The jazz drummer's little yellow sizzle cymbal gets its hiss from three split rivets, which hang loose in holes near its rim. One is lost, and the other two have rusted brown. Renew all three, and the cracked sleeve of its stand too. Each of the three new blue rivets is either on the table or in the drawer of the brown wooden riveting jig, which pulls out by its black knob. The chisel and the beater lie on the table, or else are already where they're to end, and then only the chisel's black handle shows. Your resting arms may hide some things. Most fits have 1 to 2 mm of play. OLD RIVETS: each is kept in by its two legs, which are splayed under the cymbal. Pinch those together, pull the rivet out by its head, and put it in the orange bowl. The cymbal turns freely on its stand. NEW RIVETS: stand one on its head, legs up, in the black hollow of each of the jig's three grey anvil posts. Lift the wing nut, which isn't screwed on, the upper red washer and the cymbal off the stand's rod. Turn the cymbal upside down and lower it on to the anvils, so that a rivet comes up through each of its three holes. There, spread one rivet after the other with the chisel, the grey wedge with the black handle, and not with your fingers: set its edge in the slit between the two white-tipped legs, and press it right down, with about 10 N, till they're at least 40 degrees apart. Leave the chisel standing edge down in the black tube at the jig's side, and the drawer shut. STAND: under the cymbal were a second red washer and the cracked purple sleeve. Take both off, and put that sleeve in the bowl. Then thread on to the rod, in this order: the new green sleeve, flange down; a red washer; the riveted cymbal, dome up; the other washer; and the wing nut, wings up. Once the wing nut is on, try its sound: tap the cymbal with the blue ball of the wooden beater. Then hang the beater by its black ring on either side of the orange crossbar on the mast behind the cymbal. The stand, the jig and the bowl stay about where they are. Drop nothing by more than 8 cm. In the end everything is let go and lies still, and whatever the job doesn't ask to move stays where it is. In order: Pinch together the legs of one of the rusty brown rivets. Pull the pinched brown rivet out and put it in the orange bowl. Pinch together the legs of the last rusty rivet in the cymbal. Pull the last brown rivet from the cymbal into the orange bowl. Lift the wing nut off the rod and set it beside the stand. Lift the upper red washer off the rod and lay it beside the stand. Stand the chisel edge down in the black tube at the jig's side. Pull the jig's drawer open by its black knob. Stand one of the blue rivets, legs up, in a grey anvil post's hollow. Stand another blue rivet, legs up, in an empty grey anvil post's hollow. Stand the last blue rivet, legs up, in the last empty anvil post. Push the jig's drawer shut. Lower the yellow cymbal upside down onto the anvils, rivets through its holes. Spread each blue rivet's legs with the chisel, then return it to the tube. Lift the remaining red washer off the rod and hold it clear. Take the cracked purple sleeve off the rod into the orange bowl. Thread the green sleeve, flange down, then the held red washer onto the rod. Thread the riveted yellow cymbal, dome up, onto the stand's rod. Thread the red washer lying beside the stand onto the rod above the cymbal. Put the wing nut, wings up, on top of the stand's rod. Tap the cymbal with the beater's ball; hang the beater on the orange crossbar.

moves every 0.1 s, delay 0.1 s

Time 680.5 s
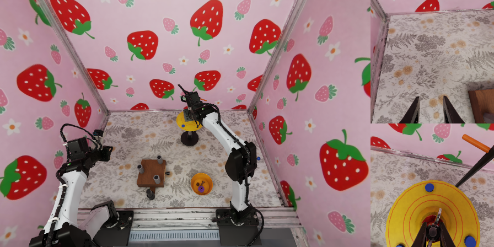C550 R506663402485572568598500522018 L398676355506567574600500492031

R500502504503501501500
R500504503
R500504503
R500503503
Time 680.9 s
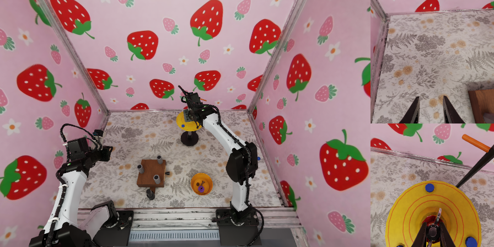C550 R506664402484571569598501522018 L398676355506567574600500492031

R500501503
R500501503
R500500503
R500500503500501500527
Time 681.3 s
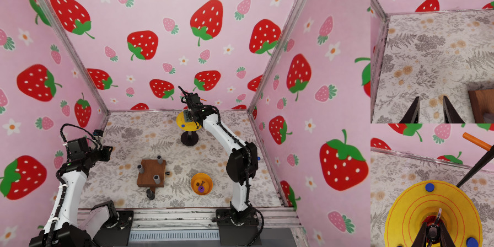C550 R506664402484571569598501522018 L398676355506567574600500492031

R500500503501501500527
R500500503500501500516
R498500503
R498500502
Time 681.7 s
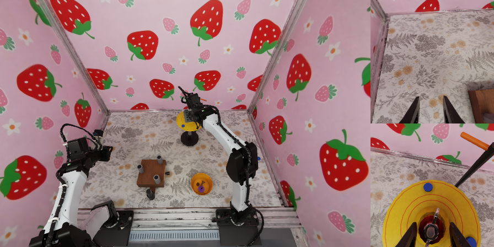C550 R507664402486571569598500521044 L398676355506567574600500492031

R498500502
R498500502
R498500502
R498500502
R499502502
R499505501
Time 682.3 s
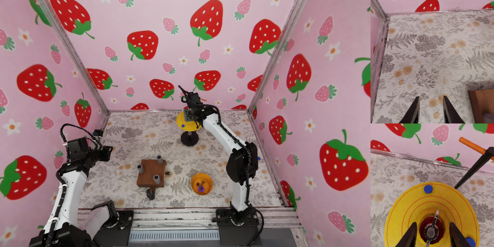C550 R507662403485570570598500521044 L398676355506567574600500492031

R499506500
R499507500
R499505500
R499503500
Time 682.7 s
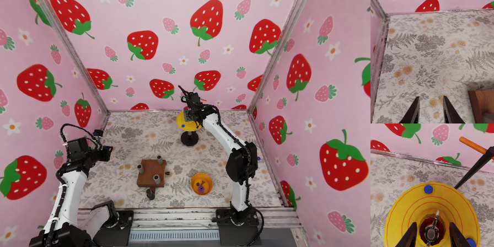C550 R506663403485570570598500520044 L398676355506567574600500492031

hold
hold
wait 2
R501487492
R502475484
